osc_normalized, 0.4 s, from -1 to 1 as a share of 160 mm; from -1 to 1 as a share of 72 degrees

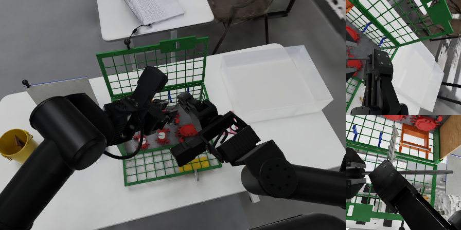R 509 -60 248, 88 31 -36, 31 19 93, 15. L 484 -8 256, 39 -64 -66, -86 -51 0, 29. Camera 153 62 863, 46 -11 -88, -24 -97 0

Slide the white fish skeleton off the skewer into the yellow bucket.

[0.000, 0.000, 0.000, 0.000, 0.000, 0.000, 1.00, -0.001, 0.003, 0.001, 0.000, -0.001, 0.000, 1.00]
